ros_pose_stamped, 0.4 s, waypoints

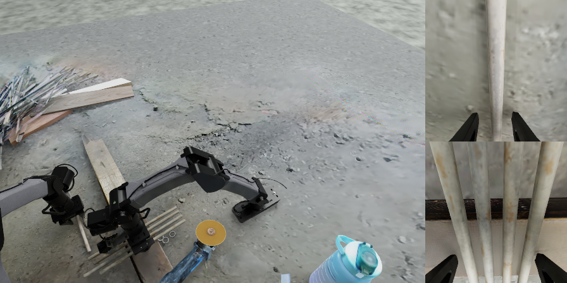R 92 41 73, 1 2 -100, 100 7 1, 91. L 315 233 14, -2 0 -100, 10 -100 0, 40. Camera -294 -22 902, 58 -34 -74, -51 -86 0
right_pose: {position: {x: 0.0916, y: 0.0413, z: 0.0731}, orientation: {x: -0.681, y: -0.732, z: -0.009, w: 0.004}}
right_gripper: {position: 0.0915}
left_pose: {position: {x: 0.3151, y: 0.2330, z: 0.0142}, orientation: {x: 0.999, y: 0.048, z: -0.008, w: 0.000}}
left_gripper: {position: 0.0396}

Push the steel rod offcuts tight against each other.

right_pose: {position: {x: 0.0918, y: 0.0409, z: 0.0724}, orientation: {x: -0.681, y: -0.732, z: -0.011, w: 0.002}}
right_gripper: {position: 0.0429}
left_pose: {position: {x: 0.3153, y: 0.2329, z: 0.0144}, orientation: {x: 0.999, y: 0.048, z: -0.008, w: 0.001}}
left_gripper: {position: 0.0403}
